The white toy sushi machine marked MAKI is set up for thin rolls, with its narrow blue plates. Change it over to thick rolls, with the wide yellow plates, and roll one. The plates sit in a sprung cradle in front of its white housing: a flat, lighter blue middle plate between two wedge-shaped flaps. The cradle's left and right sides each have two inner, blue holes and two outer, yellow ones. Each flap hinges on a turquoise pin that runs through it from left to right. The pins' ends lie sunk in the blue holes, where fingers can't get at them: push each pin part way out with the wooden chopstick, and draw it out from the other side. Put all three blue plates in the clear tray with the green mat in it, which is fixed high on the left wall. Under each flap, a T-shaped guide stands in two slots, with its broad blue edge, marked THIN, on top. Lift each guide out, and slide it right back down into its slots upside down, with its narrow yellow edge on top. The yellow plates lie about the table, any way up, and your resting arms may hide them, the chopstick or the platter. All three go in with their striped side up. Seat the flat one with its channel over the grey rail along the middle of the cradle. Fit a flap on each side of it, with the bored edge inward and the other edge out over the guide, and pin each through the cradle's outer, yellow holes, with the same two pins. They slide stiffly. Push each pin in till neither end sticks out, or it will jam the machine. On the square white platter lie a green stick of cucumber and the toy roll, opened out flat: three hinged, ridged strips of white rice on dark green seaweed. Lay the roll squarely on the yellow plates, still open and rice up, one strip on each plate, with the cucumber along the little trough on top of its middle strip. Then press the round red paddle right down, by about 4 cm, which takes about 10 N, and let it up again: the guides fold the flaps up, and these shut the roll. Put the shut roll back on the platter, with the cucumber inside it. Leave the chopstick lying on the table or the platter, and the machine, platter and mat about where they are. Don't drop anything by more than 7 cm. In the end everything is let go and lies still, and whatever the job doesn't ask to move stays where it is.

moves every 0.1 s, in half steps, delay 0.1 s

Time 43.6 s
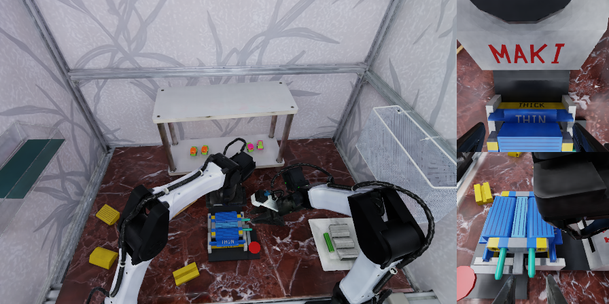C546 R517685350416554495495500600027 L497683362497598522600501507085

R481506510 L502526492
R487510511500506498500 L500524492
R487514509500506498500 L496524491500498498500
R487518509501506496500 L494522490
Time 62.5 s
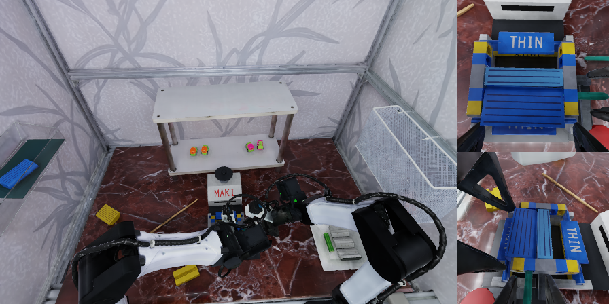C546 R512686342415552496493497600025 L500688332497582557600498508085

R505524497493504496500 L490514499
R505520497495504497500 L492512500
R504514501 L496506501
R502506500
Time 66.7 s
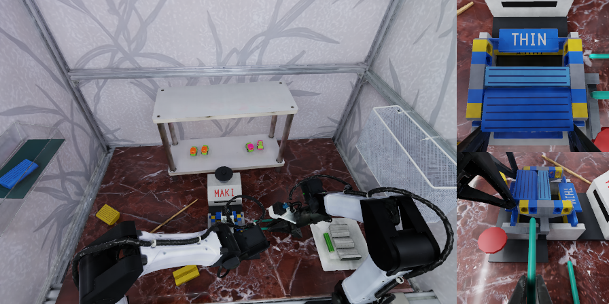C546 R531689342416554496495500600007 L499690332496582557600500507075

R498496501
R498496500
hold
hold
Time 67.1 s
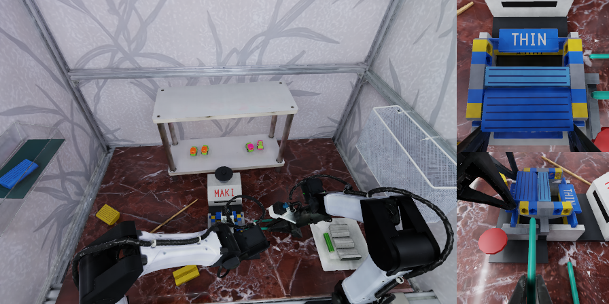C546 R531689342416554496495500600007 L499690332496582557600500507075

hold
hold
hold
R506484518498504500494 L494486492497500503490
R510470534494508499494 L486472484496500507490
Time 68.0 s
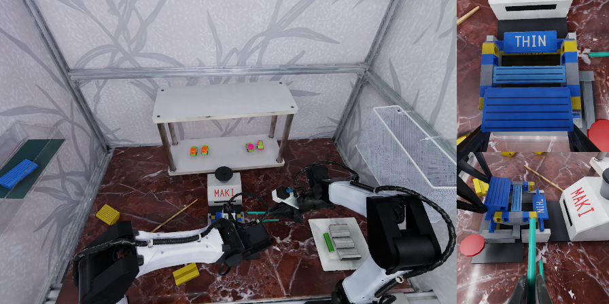C546 R534679354415553505503495600007 L498685331493583555600504506075

R528544575494520499494 L453398521513500491504
R528574577497520497494 L433398537515502489500
R530590569499518498494 L404386552519500490490
R531594566501518496494 L385382555521502491490
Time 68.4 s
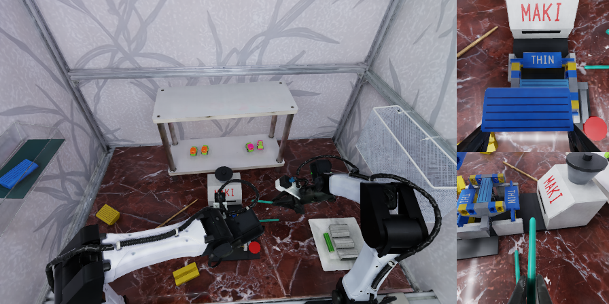C546 R539685365416552511512499599007 L491671334495582557600500508075

R525582548501514496494 L378384551518504492504
R519572532501512496494 L381388548517506492500
R510558517499508496494 L389392546517508490490
R509552506497506495494 L399390547518512486490
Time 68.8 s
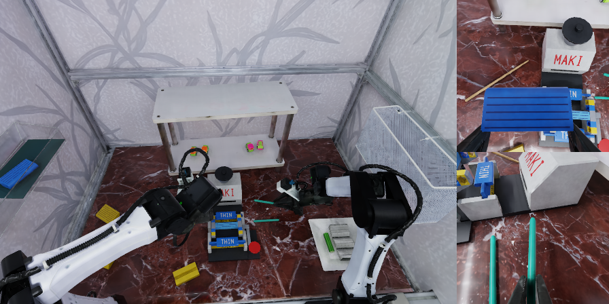C546 R542697372416552516518500598007 L470654344495576564599495513075

R506550500495504495494 L407380551521512483504
R505548495495504495494 L413366556526514478500
R503540495495504495494 L415358559531514477500
R505530495495504495494 L415356559533514477490
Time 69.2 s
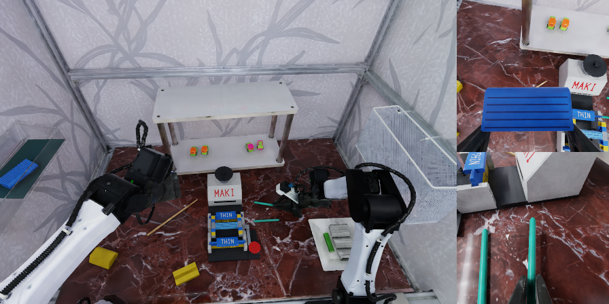C546 R542702372416552516519500598007 L449640352496574568598488518075

R505522497495504495494 L415354559534514480490
R505520497495504495494 L416356561534514482504
R505522495495504495494 L412364562531512483500
R505520495495504495494 L409368559531508485490
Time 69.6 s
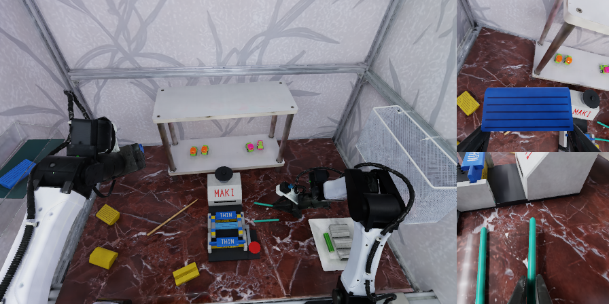C546 R542703372416552516519500598007 L428621362498566575594476523075

R505520495495504495494 L399374549532502489490
R503514497497502495494 L391380538533496494504
R502508499 L382396518529488499500
L375410503528482503490
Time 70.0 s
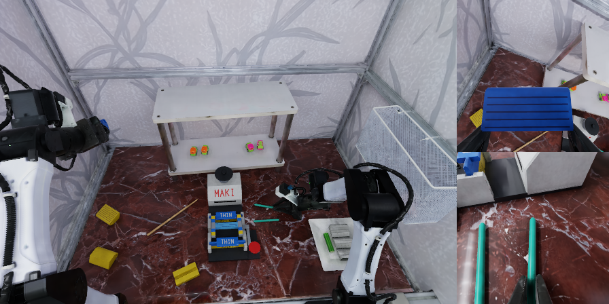C546 R543705372417554516520501598007 L405607370494561579590469531075

L379430480523478506490
L383442464521476507504
L384454452516470510500
L381466447512468509500
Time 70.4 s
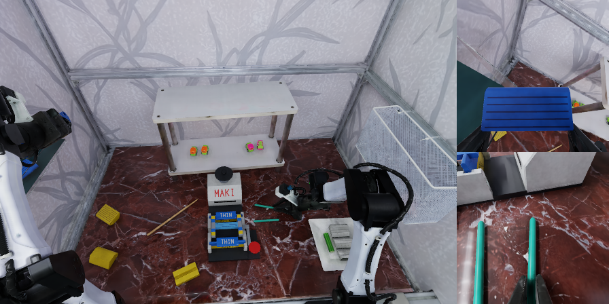C546 R543705372418554517520501598007 L384601365481557580583466544075

L411466459512476511490
L430460466513482514490
L454474486507492512504
L464492503502498509500
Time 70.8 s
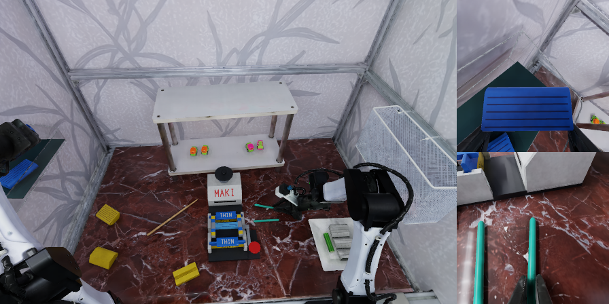C546 R543705372418554517520501598007 L368604357468560573573466560075

L475506516497502505490
L481512520495504505490
L487502517498504508504
L492490515502506509500
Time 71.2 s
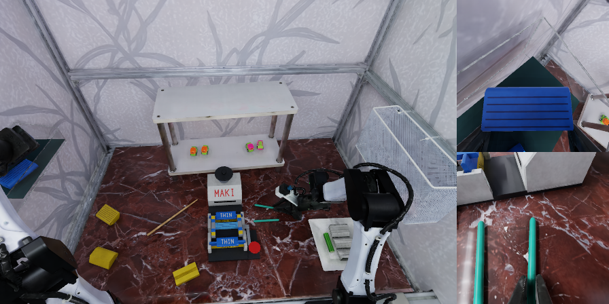C546 R543705372418554517520501598007 L364612357470568566570469564075

L495472513507506512490
L499470512510506511490
L499468512512506511504
L501466513512506511500
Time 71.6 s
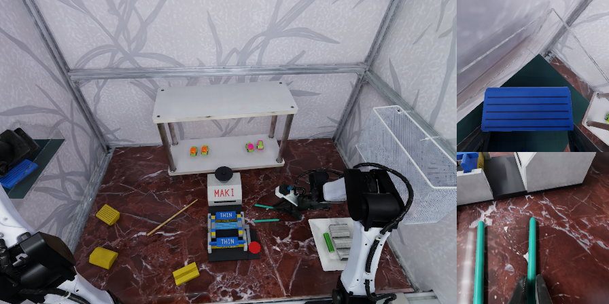C546 R543705372418554517520501598007 L362614357470571564570471565075

L501466513512506511490
L501466513512506511490
L501466513512504509504
L501466513512504509500
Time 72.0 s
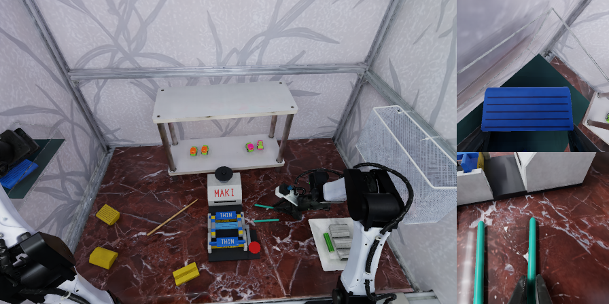C546 R543705372418554517520501598007 L362614357470571564570471565075

L501468511512504509490
L500476508511502507490
L501482502507502504504
L504488499
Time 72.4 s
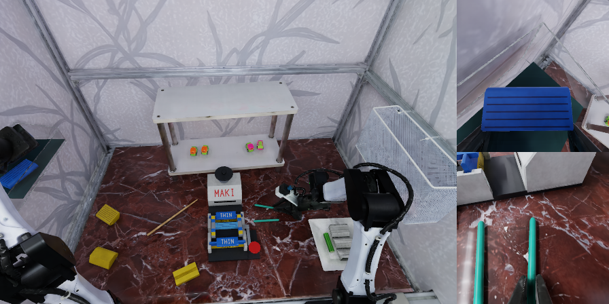C546 R543705372418554517520501598007 L362611359468567567572471563075

L505494495
L505496495500500500490
L503500497
L500504498498500500504
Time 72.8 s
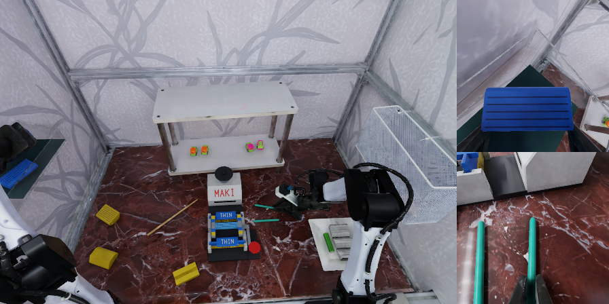C546 R543705372418554517520501598007 L363609359468565569573470562075

L500506500
L500506500
L500506500498500500490
L500506500
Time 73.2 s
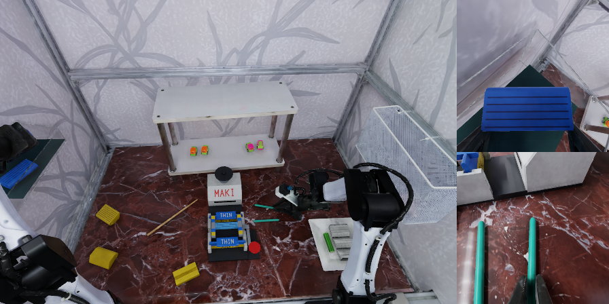C546 R543705372418554516520501598007 L363609359468565569573471562075

L498506500498500500504
L498506500
L498506500499498498490
L500506500
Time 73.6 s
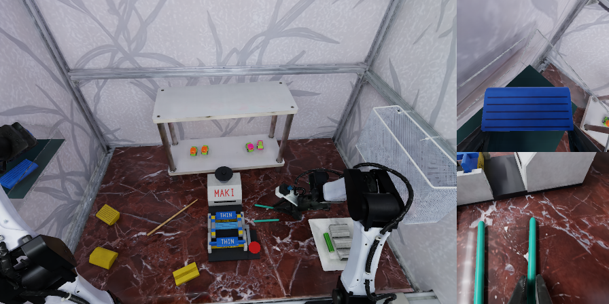C546 R543705372418554516520501598007 L363609359468565569573471562075

L498506500499498498504
R500500502500500500520 L498506500499498498514
R500500502500500500520 L499506498499498498510
R500500502500500500515 L499506498499498498506
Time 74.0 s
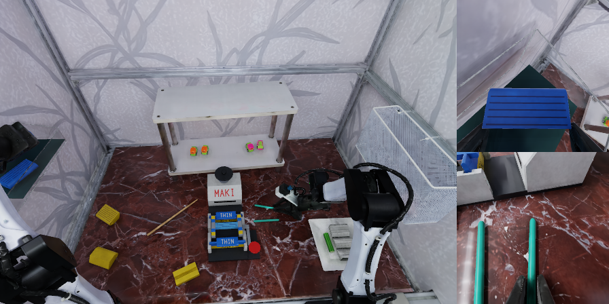C546 R543705372418554516520501598010 L363609359468565569573471561078

L499506498
L499506498
L499506498
L499504498
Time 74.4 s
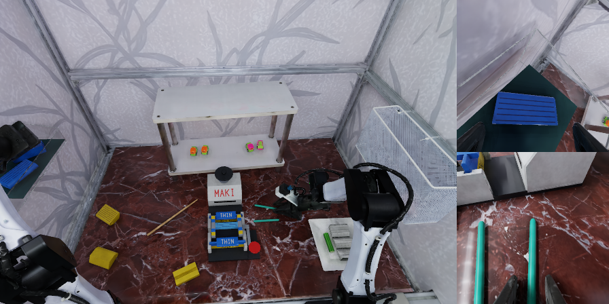C546 R543705372418554516520501598025 L363609359468565569573471562085

L498504500
R501482496496500499500 L498474500509500504500
R500462492494500500500 L498446501518500509500
R501442496 L503424505526502513500
R501424502 L510404509531504516500
R501422511508500500500 L532408520529510516500
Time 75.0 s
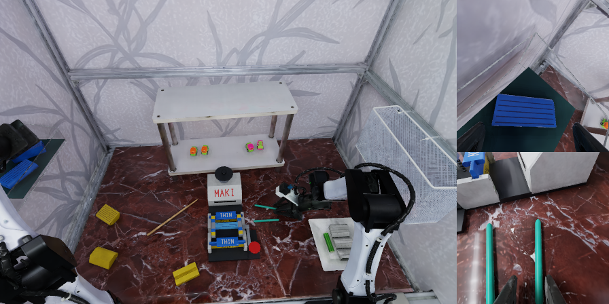C546 R543704370418555514520506598025 L362608359468564570573469562085

R499432512511500499500 L552420532526518513500
R499454506508500500500 L588442551518530509500
R499470504 L619456569515540506500
R501478504 L646460574515548508500
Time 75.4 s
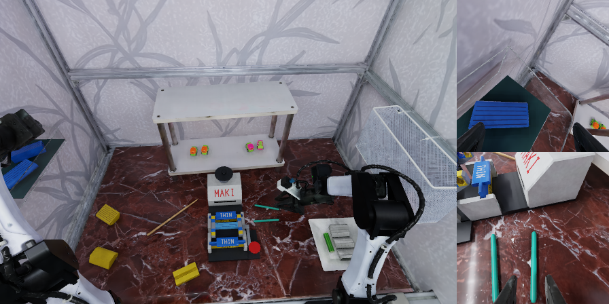C546 R543696371418555515521504598025 L370601365472557577579467553085

R500478506506500500500 L660460569516552508500
R500478506506500500500 L669472551517558513500
R500478506506500500500 L673490536519566515500
R500480508506500500500 L665522509517572521492
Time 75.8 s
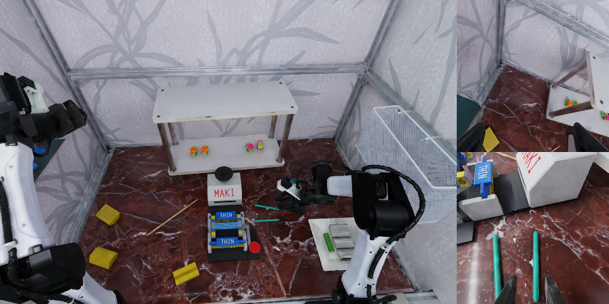C546 R543695371418555515521504598025 L397601375494554584590467528085

R500484508506500500500 L659540493519576523492
R501492504 L647560475520578526490
L642566470522578526494
L638570467522578526491
